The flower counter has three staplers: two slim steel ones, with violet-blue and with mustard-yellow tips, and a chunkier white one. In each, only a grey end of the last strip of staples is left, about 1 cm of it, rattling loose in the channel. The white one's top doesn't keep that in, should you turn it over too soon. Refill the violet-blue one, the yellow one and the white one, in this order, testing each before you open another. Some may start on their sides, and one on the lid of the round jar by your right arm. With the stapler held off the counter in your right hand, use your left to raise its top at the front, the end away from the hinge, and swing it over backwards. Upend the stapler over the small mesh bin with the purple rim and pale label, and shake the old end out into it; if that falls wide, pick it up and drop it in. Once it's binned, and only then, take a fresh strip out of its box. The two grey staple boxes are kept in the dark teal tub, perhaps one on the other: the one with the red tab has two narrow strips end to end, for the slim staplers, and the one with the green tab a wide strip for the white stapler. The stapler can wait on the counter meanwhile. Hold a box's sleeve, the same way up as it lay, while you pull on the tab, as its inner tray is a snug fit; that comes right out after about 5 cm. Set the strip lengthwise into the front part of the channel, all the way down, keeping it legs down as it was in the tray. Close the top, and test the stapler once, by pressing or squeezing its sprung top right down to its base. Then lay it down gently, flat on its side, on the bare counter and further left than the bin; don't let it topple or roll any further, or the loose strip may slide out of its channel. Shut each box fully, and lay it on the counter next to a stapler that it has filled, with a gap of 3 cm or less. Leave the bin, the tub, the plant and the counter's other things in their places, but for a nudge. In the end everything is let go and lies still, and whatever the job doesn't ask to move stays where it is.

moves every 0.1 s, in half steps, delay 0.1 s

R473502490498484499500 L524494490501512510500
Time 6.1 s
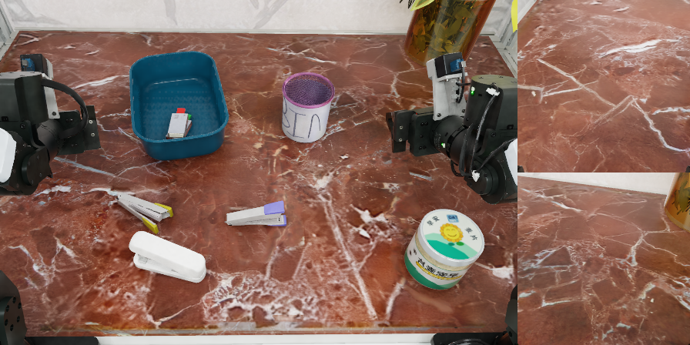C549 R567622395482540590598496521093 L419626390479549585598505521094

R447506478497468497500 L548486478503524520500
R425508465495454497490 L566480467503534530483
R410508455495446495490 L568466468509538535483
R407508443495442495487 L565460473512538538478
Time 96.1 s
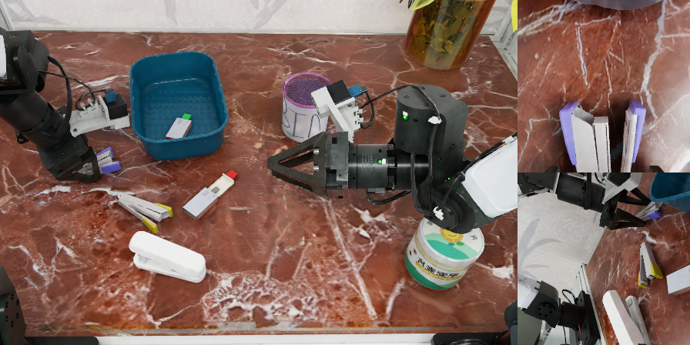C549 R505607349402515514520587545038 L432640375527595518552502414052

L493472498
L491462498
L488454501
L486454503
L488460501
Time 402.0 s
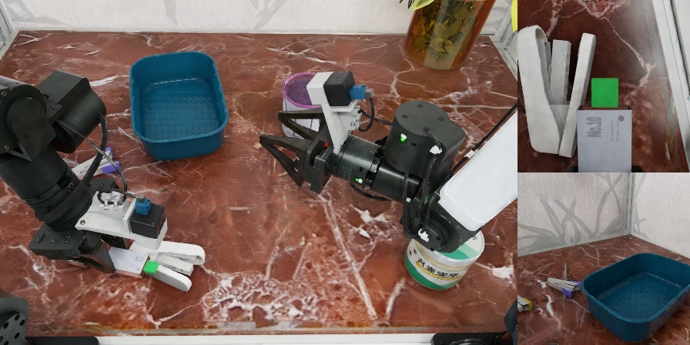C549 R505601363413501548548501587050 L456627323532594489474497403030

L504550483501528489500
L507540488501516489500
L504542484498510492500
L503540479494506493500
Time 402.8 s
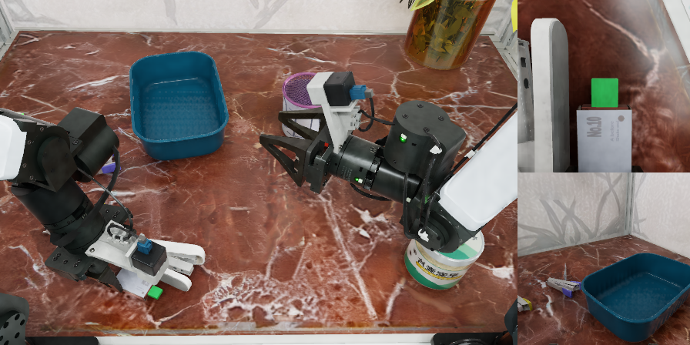C549 R505601363413501549549501587050 L456639324532594488460502409030

L499508473490502494500
L499506471490502494500
L499506471491502496500
L499506471489500497500
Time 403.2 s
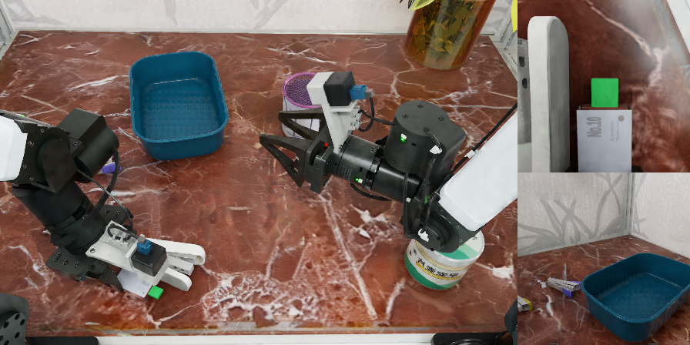C549 R505601363413501549549501587050 L456640324532594487459502409030

L500504475491500496514
L500500484493500498507
L499500488
L498500492
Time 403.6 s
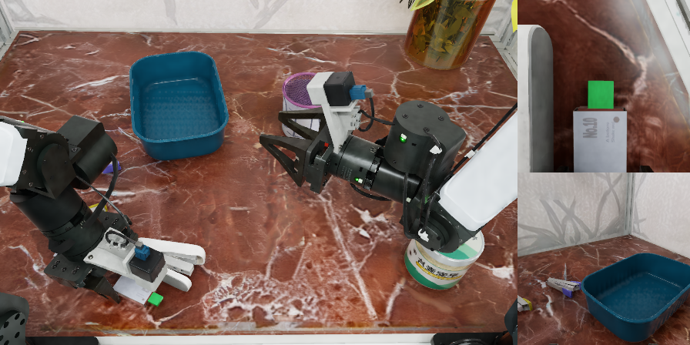C549 R505601363413501549549501587050 L457641322534593485459500409039

L499500494
L499500496
hold
L496490501
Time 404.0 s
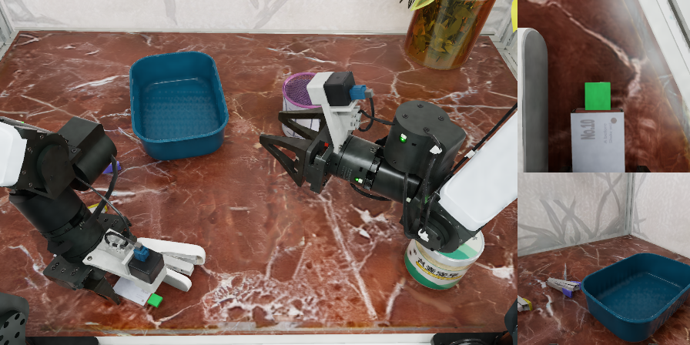C549 R505601363413501549549501587050 L457640321534593484459499409038

L492482502
L485462508
L483446515
L486450518
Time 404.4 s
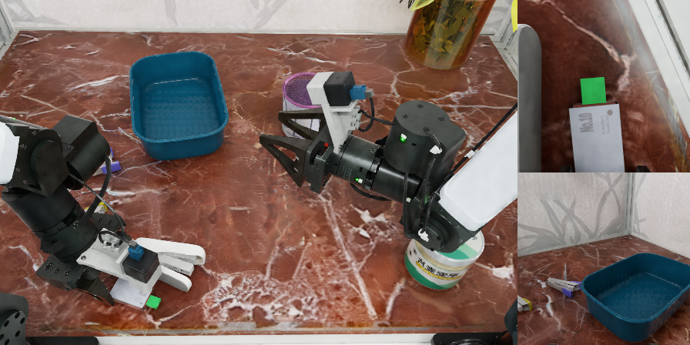C549 R505601363413501549549501587050 L455638321534593483460498408038

L486456510
L486462501
L486462503
L488464509
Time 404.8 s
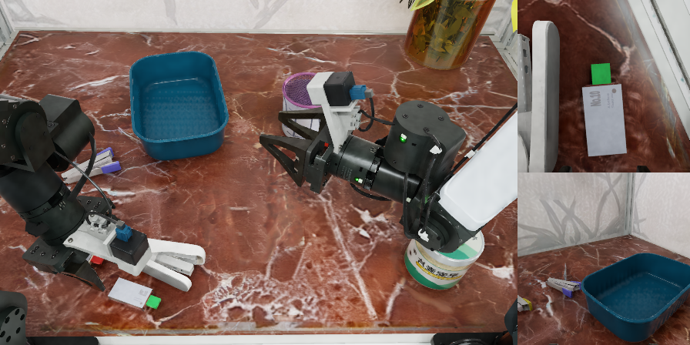C549 R505601363413501549549501587050 L453631322535592483460498408038

L490470509
L489474507
L492474508
L492474510
